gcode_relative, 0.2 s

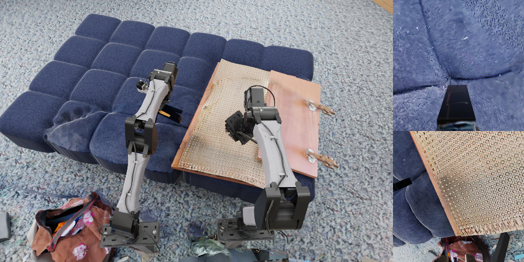R 304 -163 220, 37 29 -88, -67 -57 -47, 15. L 542 132 92, 27 33 -91, 86 -50 7, 22. Camera -156 -9 963, 53 -4 -85, -4 -100 1

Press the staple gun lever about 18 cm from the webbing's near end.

T1 G91 G1 X0.0 Y0.0 Z0.0 A0.0 B0.0 C0.0 S15.2
T2 G91 G1 X0.7 Y-0.6 Z-3.0 A0.0 B0.0 C0.0 S0.0
